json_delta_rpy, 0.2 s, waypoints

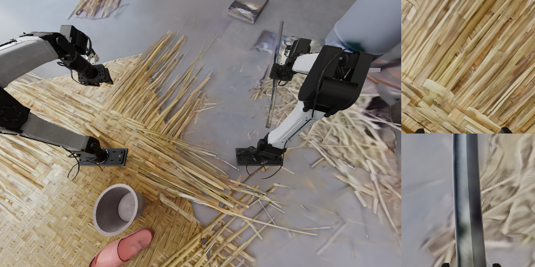R 429 -497 166, 57 -15 -81, -25 -97 0, 33. L 328 363 222, 24 6 -97, 20 -98 -1, 59. Camera -128 -91 746, 36 0 -93, 0 -100 0

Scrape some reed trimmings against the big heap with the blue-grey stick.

{"right": {"position": {"x": -13.5, "y": -5.7, "z": 9.1}, "rotation": {"roll": 0.4, "pitch": 0.6, "yaw": -5.1}, "grip": 0.00}, "left": {"position": {"x": -0.2, "y": -0.2, "z": 0.2}, "rotation": {"roll": -0.1, "pitch": 0.0, "yaw": 0.0}}}
